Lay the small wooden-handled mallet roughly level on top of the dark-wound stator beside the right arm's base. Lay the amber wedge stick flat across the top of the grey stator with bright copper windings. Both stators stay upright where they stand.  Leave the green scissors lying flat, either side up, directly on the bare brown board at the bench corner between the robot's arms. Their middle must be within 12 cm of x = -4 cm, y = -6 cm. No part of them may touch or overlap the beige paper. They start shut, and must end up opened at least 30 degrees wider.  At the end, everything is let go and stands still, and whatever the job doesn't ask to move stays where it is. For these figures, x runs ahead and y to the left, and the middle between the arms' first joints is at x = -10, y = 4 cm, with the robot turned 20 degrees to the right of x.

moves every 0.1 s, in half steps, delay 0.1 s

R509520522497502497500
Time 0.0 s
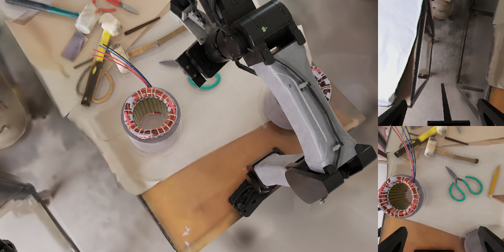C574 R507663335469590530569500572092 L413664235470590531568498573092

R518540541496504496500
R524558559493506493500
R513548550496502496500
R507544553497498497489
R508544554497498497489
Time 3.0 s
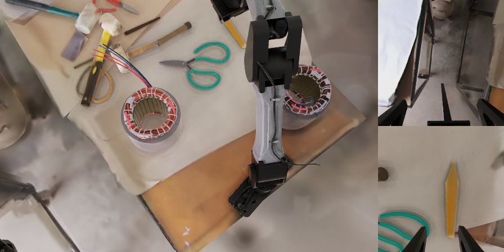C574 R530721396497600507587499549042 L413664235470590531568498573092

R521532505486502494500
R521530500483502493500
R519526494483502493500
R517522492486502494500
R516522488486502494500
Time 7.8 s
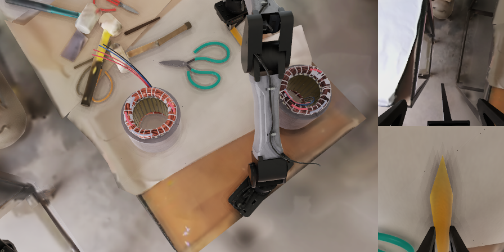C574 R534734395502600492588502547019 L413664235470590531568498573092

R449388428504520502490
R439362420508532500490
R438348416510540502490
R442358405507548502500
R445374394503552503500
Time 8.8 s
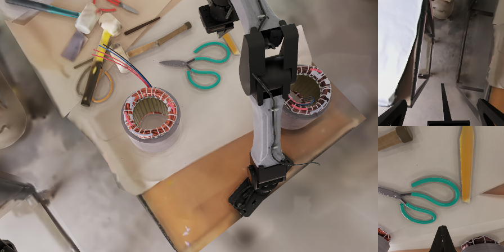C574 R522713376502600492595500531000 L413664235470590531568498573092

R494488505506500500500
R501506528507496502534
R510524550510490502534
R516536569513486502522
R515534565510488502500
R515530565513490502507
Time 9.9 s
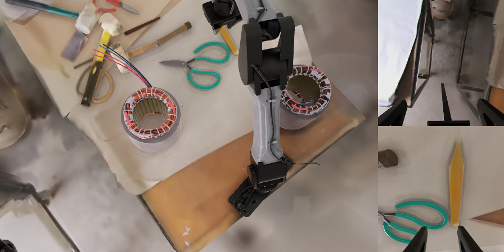C574 R525722387501600495592501540040 L413664235470590531568498573092

R508512539508494500500
R506510540510494502500
R509510537508494500500
R509510537508496500500
R507508534508496500500
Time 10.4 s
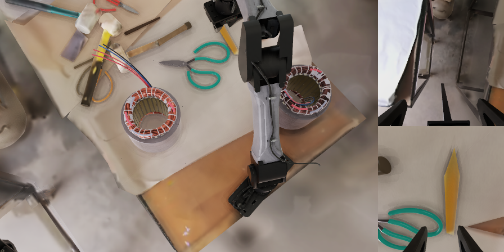C574 R526724389501600496591500542040 L413664235470590531568498573092

R504506529508498500500
R504502526507498502500
R503502524506498500500
R504502523506500500500
R503502521
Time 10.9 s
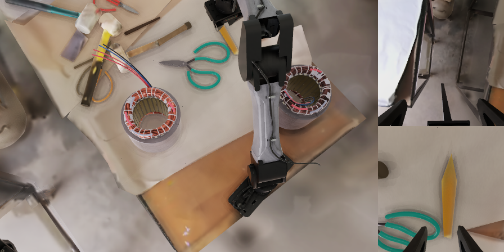C574 R526724391501600498590500543040 L413664235470590531568498573092

R505502514
R502500511
R501498507
R500498506
hold
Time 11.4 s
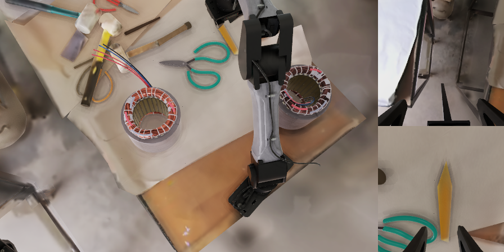C574 R527725393501600500590500543040 L413664235470590531568498573092

hold
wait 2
R503506497
R505512493
R506518492
R508522488
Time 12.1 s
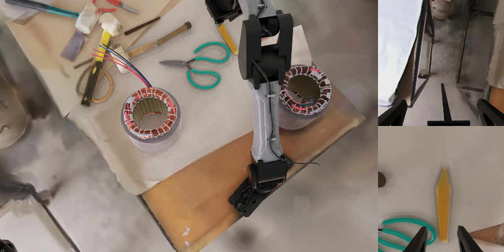C574 R527725394501600501590499543040 L413664235470590531568498573092

R506516489496500498500
R506512492
R505514490
R505518490496502498500
R505524488494502500500
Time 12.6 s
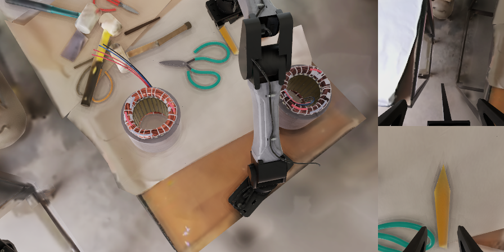C574 R528728394501600500590499543040 L413664235470590531568498573092

R505526488493502498500
R505530485493502498500
R504534483492502500500
R504534483493502498500
R504530486494502500500
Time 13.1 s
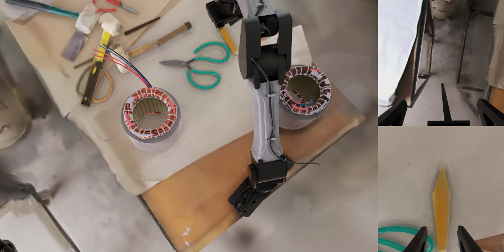C574 R528730394501600500590499543040 L413664235470590531568498573092

R504530486
R504528486
R504528486
R504530486494502500500
R504530486494502500500
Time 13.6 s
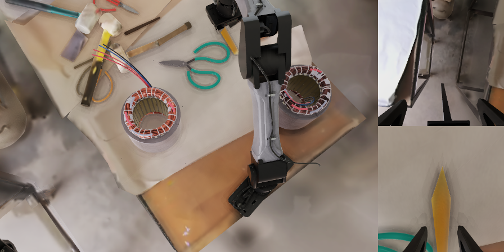C574 R528733394501600500590499543040 L413664235470590531568498573092

R504532486494502500500
R504530486494502500500
R504530483494502500500
R504530483494502500500
R500500500500500500500
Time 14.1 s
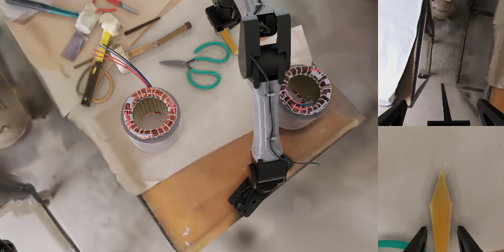C574 R528735394501600500590498543040 L413664235470590531568498573092

R500500500
hold
hold
R500498500
R500496500
R501496499500500500460
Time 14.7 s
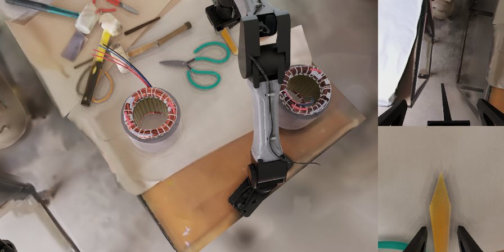C574 R528735395501600501590498543040 L413664235470590531568498573092

R500498497500500500460
R500500494500500500482
R500500494500500500482
R500500494500500500482
R500500494
R502500493
R502500493
R500500492
R500500492
R500498492
R500500492
R500500492
R502488493
R500478494
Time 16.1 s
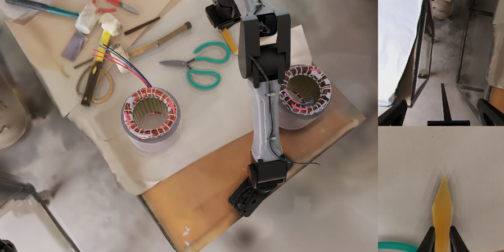C574 R528735395501600502590498543020 L413664235470590531568498573092

R491466481
R481452466
R465422443499498501490
R450394426
R437370414503496503490
R433362404503496503490
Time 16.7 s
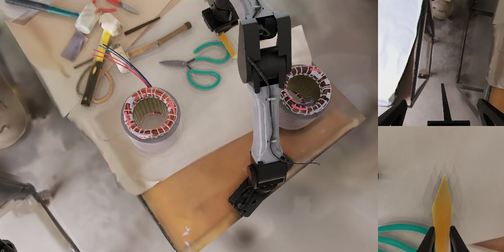C574 R524729388502600500589498546020 L413664235470590531568498573092

R438372395501496501490
R443386388497498500490
R443398382494498500490
R443402379494500500490
R451412388496500501490
